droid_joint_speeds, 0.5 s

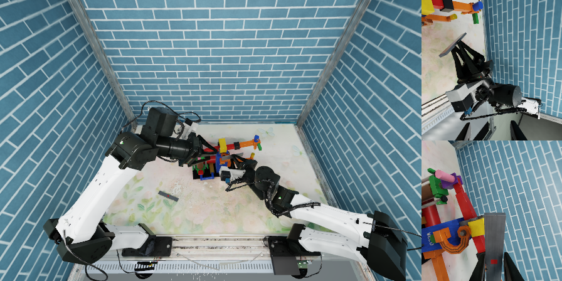R joints 51 60 32 21 21 -67, 277 -58 267, 86 49 -13, 28 -24 93, 17. L joints -37 75 100 -63 33 -58, 196 39 412, 19 -84 -51, -3 -53 85, 39. Camera -123 35 861, 64 0 -77, 0 -100 -1

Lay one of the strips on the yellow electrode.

[0.18, -0.01, -0.09, 0.52, 0.04, -0.20, 1.00, 0.00, 0.00, 0.00, 0.00, 0.00, 0.00, 0.60]
